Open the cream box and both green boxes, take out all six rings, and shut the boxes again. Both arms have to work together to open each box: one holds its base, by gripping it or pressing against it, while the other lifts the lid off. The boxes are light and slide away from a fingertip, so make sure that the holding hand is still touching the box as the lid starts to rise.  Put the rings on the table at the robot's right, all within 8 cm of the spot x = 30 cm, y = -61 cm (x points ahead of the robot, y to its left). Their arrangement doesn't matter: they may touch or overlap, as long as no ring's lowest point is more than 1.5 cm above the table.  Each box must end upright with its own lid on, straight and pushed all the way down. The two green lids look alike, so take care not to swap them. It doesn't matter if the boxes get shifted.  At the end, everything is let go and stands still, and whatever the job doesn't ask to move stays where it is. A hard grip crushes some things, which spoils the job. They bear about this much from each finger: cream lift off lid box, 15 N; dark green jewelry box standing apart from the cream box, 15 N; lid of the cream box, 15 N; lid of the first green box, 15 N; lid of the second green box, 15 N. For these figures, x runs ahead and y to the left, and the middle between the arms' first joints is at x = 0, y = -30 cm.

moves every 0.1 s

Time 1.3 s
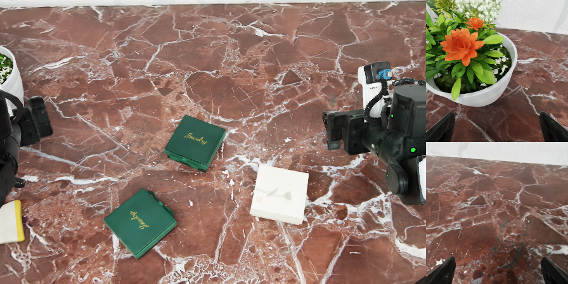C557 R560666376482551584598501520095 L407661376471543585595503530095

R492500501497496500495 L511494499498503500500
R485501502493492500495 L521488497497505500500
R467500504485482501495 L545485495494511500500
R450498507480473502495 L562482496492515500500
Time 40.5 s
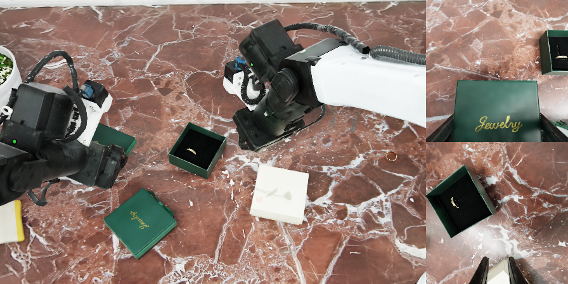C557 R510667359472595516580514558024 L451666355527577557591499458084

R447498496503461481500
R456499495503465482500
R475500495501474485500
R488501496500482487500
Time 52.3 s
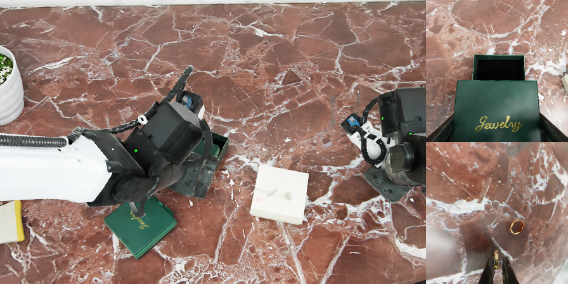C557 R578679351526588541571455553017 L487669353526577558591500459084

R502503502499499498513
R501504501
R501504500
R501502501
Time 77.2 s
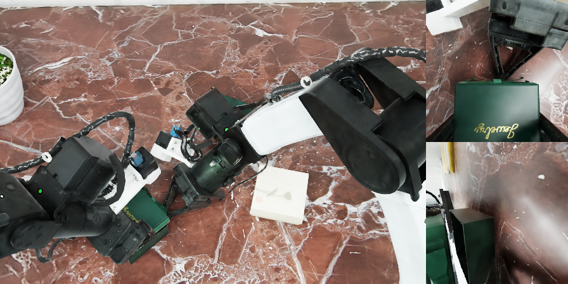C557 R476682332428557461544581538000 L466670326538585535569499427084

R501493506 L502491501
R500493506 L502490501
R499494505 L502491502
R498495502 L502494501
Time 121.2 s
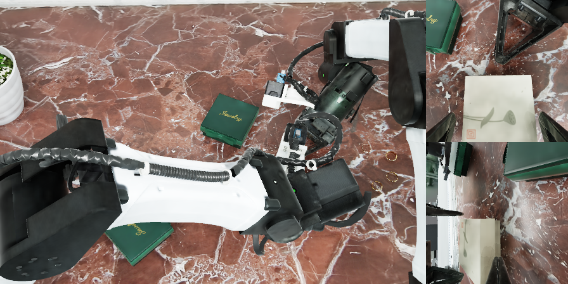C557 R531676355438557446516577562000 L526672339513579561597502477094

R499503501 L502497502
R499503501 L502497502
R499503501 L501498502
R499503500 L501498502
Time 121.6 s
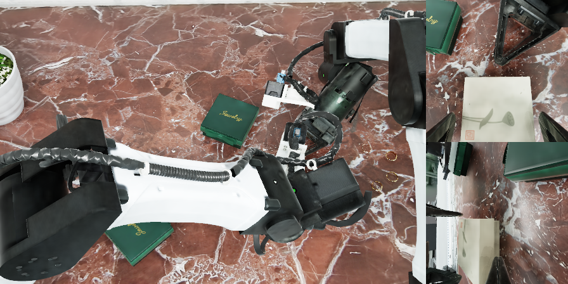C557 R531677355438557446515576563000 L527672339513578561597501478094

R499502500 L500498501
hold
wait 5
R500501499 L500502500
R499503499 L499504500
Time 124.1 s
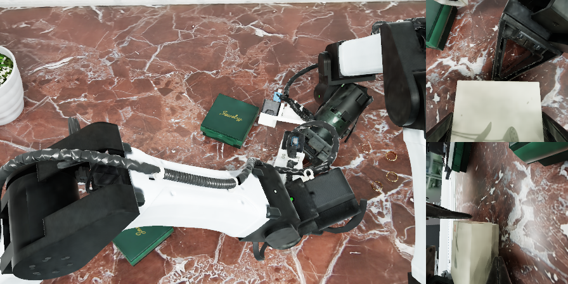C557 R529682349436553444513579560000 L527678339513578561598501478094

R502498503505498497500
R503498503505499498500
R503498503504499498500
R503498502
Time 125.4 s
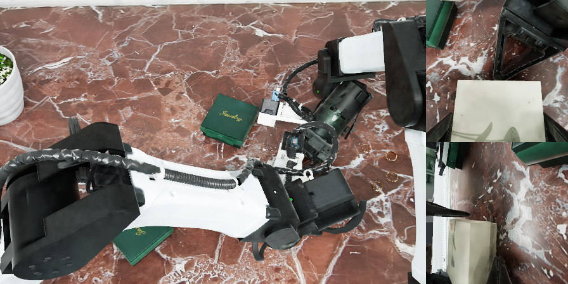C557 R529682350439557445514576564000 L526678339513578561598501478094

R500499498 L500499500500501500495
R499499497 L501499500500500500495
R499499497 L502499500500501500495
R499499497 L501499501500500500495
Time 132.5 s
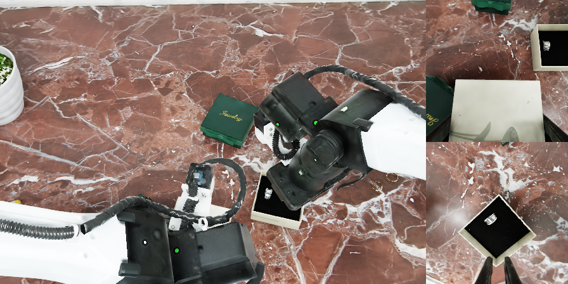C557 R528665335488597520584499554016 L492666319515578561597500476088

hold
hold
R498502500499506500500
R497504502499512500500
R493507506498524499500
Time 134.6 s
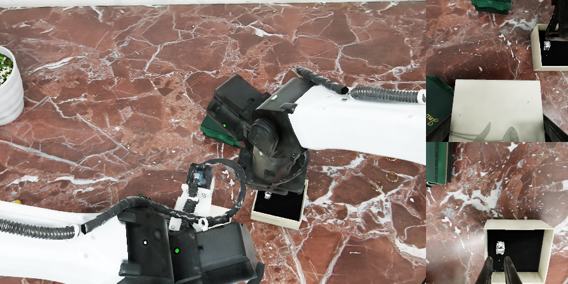C557 R521671341506598519597499475016 L492666319515578561597500476088

hold
hold
R500502500
R499505500
R500508500
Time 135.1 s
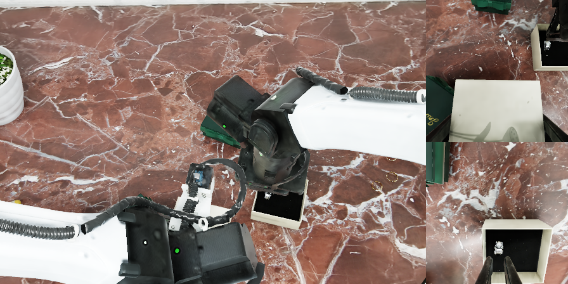C557 R521672341507598518597498475016 L492666319515578561597500476088

R499510501
R499512501
R500515500
R502517499
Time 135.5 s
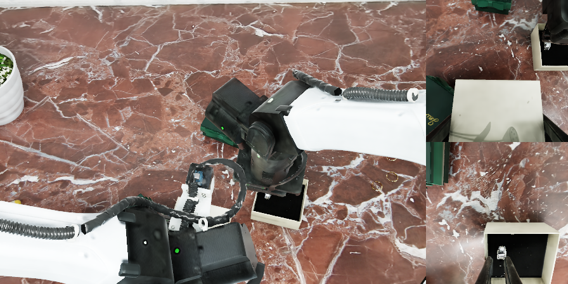C557 R521674341507598519597498475016 L492666319515578561597501476088

R502517498
R502515498
R501511499
R501508499
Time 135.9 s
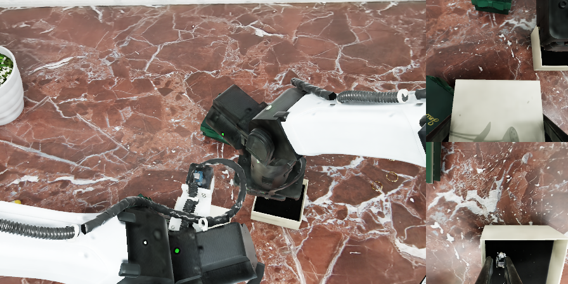C557 R521677341507598519597498475016 L492666319515578561597501476088

R501506499
R502506498
R502506498
R502505498
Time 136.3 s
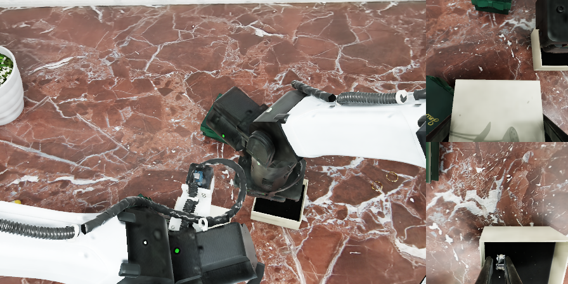C557 R521678341506598519597499475016 L492666319515578561597501476088

R501503499
hold
hold
hold
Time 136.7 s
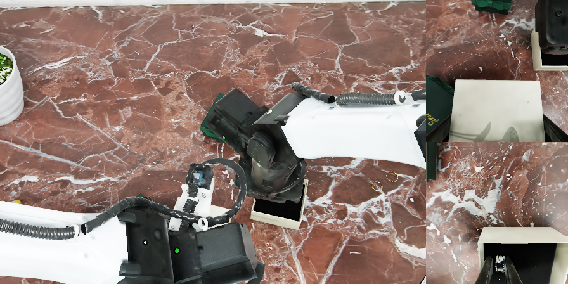C557 R521678341506598519597499475016 L492666319515578561597501476088

R501500499500500500495
R501500499500500500495
R500500499500500500495
R501499499500500500495
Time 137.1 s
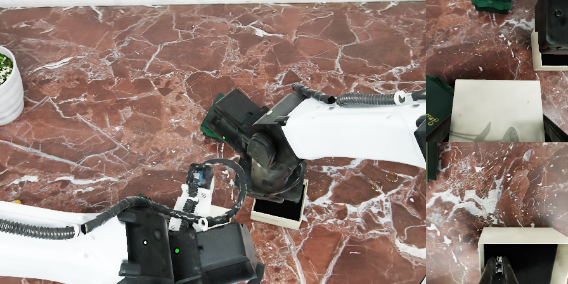C557 R521678341506598519597499475008 L492666319515578561597501476088

R501499499500500500495
R501499499500500500495
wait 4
R501499499500500500508
R501498499
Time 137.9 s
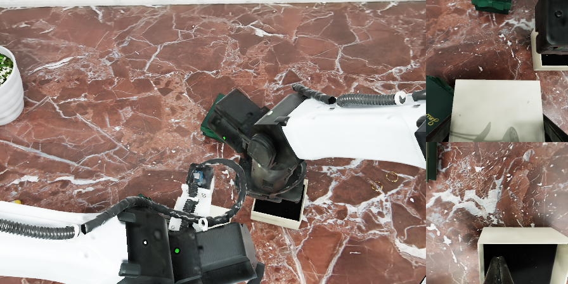C557 R521678341506598519597499475003 L492666319515578561597501476088

R501498499
R500498500
R500498500
hold
R500493500
R499488501
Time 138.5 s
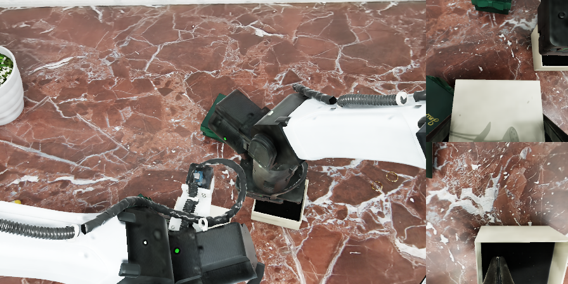C557 R522678340507598518597498475004 L492666319515578561597501476088

R498476502
R496464504
R493463506502500502500
R494468506
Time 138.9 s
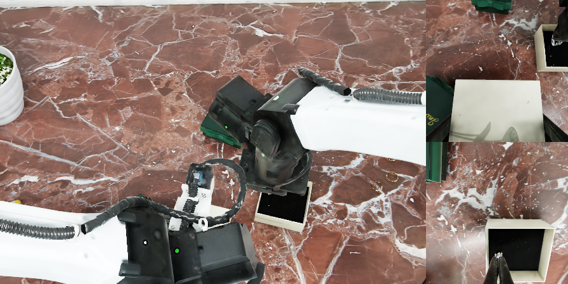C557 R522670340507598518597498475004 L492666319515578561597501476088

R497482503
R498491502
R496493503
R494493506
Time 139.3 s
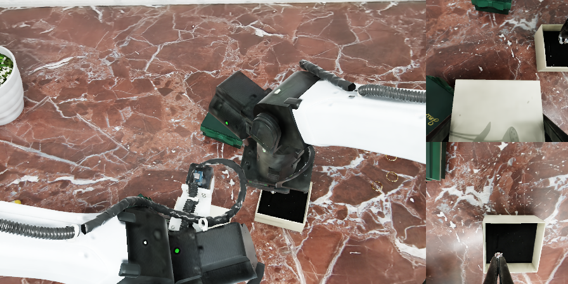C557 R523668339509598516597496475004 L492666319515578561597501476088

R493493507503500502500
R492493507503500503500
R493494507503500503500
R495496505
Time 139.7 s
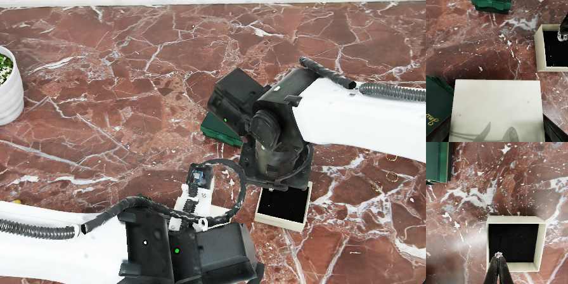C557 R522667340508598518597497475004 L492666319515578561597501476088

R496497504
R497498503
R497498503
R498499502
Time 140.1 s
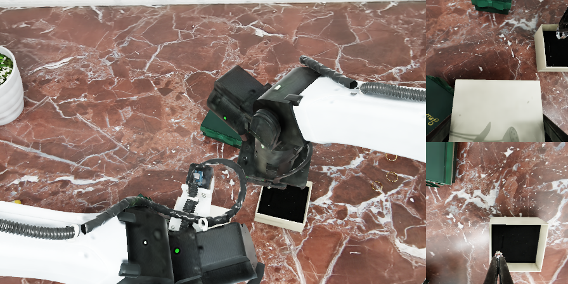C557 R521667341506598519597498475004 L492666319515578561597501476088

hold
hold
hold
hold
R509493504501502502500
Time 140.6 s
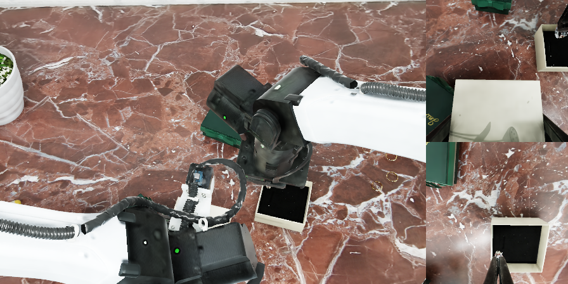C557 R521666341506598519597499475004 L492666319515578561597501476088

R518485508502503505500
R538480518503506511500
R556482524503509515500
R566503524503509518500
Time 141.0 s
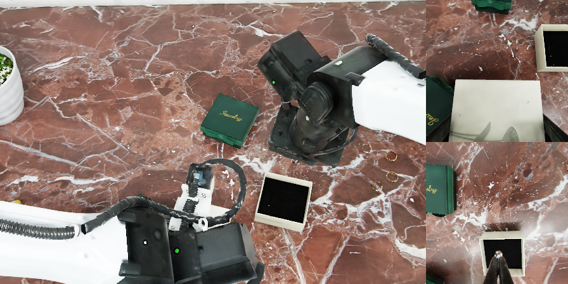C557 R535658349498596527592513463004 L492666319515578561597501476088

R563521523503507520500
R555534524504504521500
R548536529506502523500
R532536528509499522500
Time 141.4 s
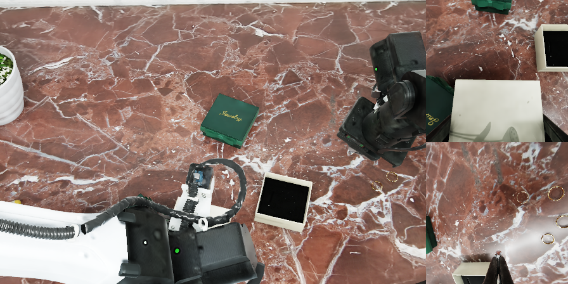C557 R560666356486594531580529448004 L492666319515578561597501476088

R520540524509498520500
R502535514507495515500
R493527509506494512500
R490514507505494508500
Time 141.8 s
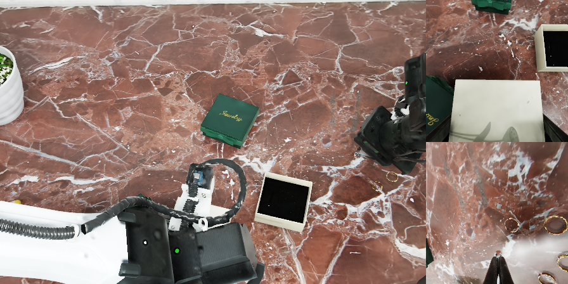C557 R564676361476590536576541449004 L492666319515578561597501476088

R491509504504496506500
R493508499501497505514
R494510496499497504511
R495511494498497504506
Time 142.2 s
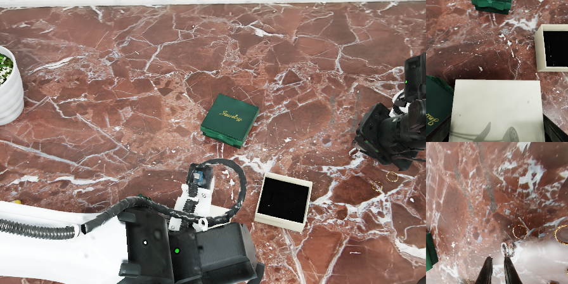C557 R563675363474588539576544452015 L492666319515578561597501476088

R495511493498497504500
R495510493498498504500
R497506495498499502500
R498491498501494500500
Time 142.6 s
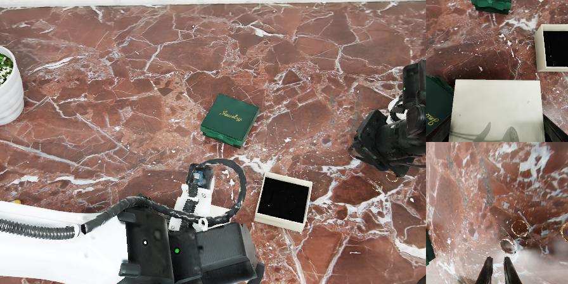C557 R562678361471588537576545453015 L492666319515578561597501476088

R498478499503490498500
R490467494506478495500
R483456490511467492500
R473457483513459490500
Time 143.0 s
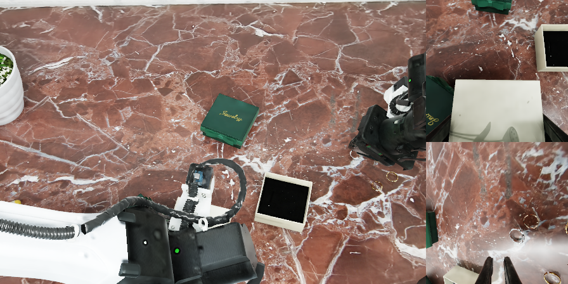C557 R560670359467587536586544472015 L492666319515578561597501476088

R465464474512454489500
R461473469511452489500
R463478468511452489500
R465483470512452489500
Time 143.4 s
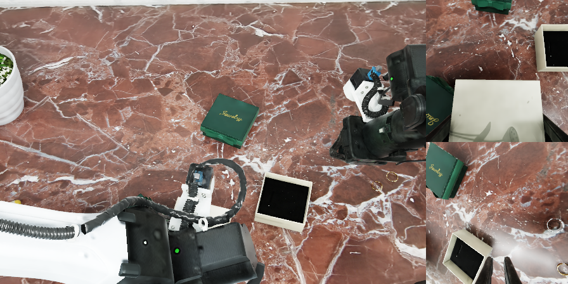C557 R548664351460587528591535521015 L492666319515578561597501476088

R465486471513452489500
R465493472514452489500
R465498472515452489500
R467502472515453489500
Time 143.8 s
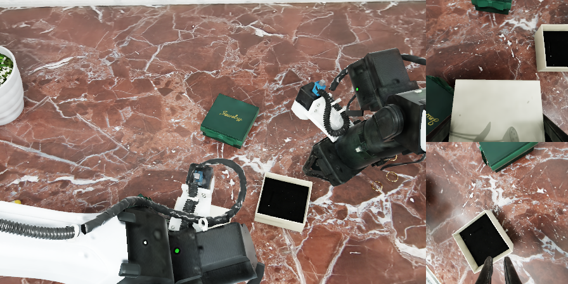C557 R535663342456588518571522567015 L492666319515578561597501476088

R469507471515454488500
R475508475514460488500
R479507479513465489500
R488506487510475491500
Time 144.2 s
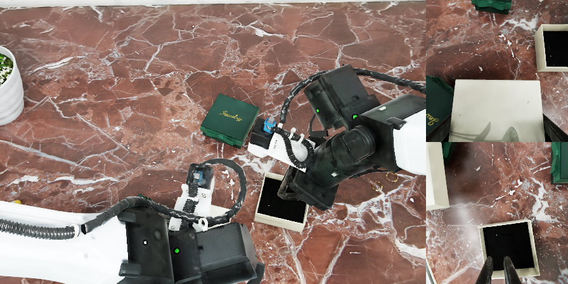C557 R525665334457590510537507592015 L492666319515578561597501476088

R493505492507482493500
R500504497504491494500
R502502499503495496500
R502501500502498497500
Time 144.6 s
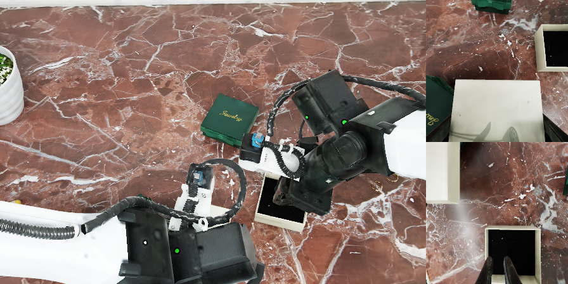C557 R524666332459591509527503596015 L492666319515578561597501476088

R502500500502499497500
R502500499
R502501499
R502500499
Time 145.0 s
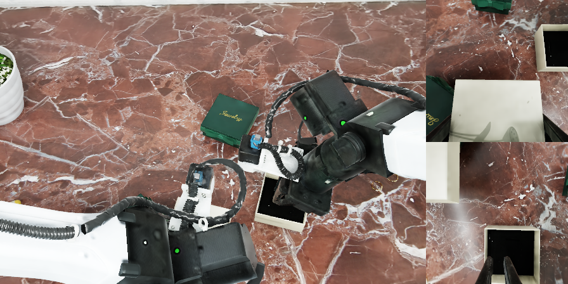C557 R524666333460591510526501597015 L492666319515578561597501476088

R502500499
hold
hold
hold
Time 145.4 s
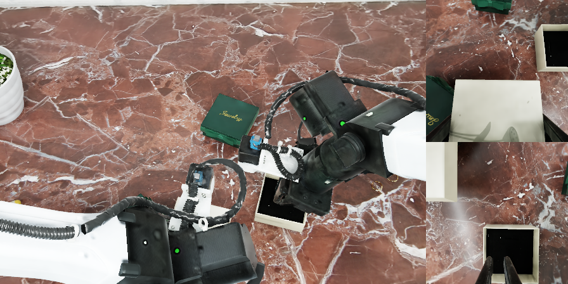C557 R524666333461592510526500597015 L492666319515578561597501476088

hold
hold
hold
hold
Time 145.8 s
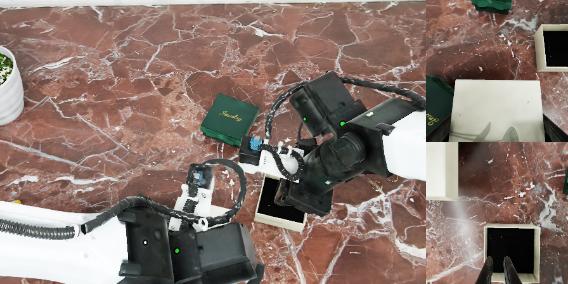C557 R524666332461592510526500597015 L492666319515578561597501476088

hold
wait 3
R495506502
R489512504
R486516507
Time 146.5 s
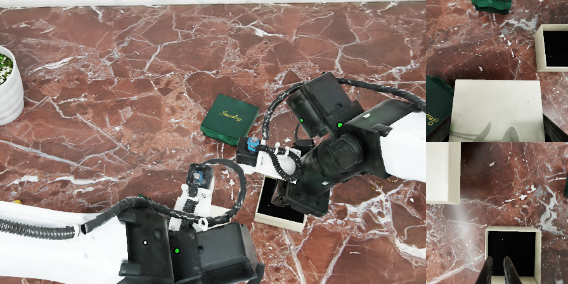C557 R522667332461591510525501597015 L492666319515578561597501476088

R487520508
R492514508
R495508507
R497504507
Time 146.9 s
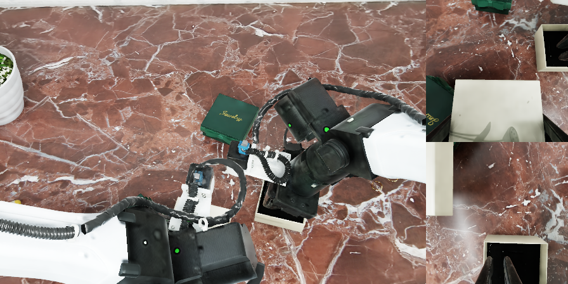C557 R520670333461592509525501597015 L492666319515578561597501476088

R498504505
R499505504
R499505503
R500504502
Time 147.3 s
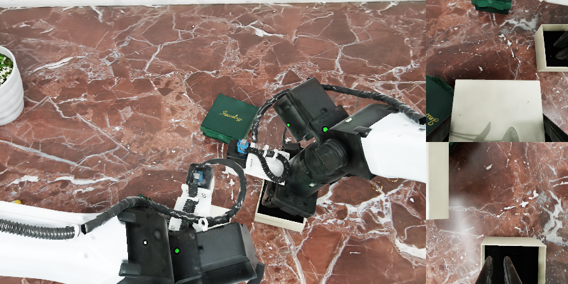C557 R520671334461591510526500597015 L492666319515578561597501476088

R500503502
hold
hold
hold
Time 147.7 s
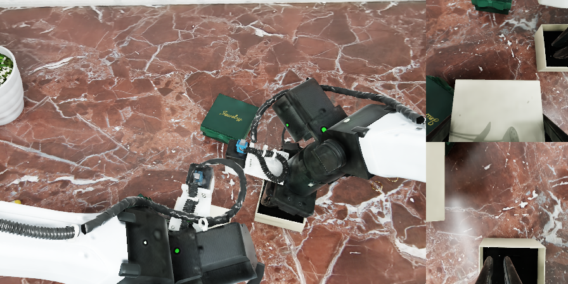C557 R520672334461591510526500597015 L492666319515578561597501476088

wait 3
R500502499
R500505499
R500507500
R500509500
R499509501
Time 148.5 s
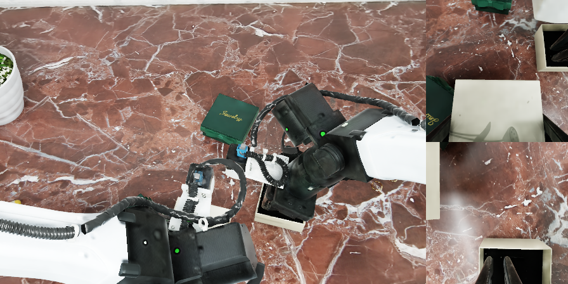C557 R520674334461592509526501597015 L492666319515578561597501476088

R499510501
R499510502
R498509503
R498507503
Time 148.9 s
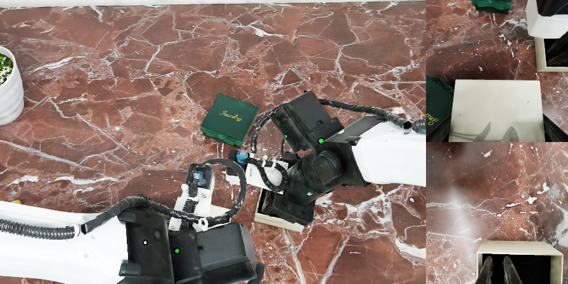C557 R520678334461592510526501597015 L492666319515578561597501476088

R498504503
R499503501
hold
hold
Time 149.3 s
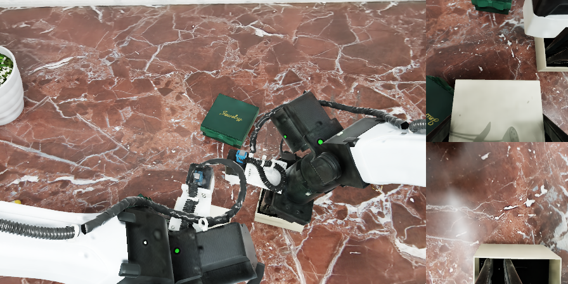C557 R520678334461591511526500597015 L492666319515578561597501476088

hold
hold
R501501499499499500495
R501501499499499500495
R501501499499499500495
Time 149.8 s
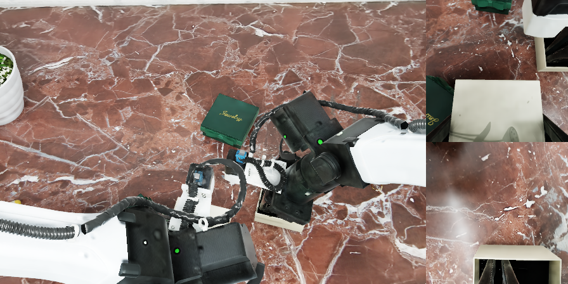C557 R519678334460591510526500597009 L492666319515578561597501476088

R501501499499500499495
R501501499499500499495
R502501499
R502501499
